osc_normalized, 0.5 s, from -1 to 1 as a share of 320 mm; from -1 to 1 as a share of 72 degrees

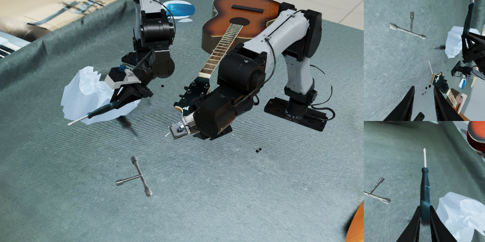R 399 -107 150, 65 -41 -64, -25 -91 32, 19. L 387 134 164, -10 -61 -78, -37 -71 60, 39. Camera 927 421 716, -65 -39 -66, -52 85 1

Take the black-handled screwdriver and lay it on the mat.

[0.143, -0.093, -0.221, 0.220, -0.073, -0.375, 0.86, -0.206, 0.063, -0.121, -0.011, -0.298, -0.470, 0.16]
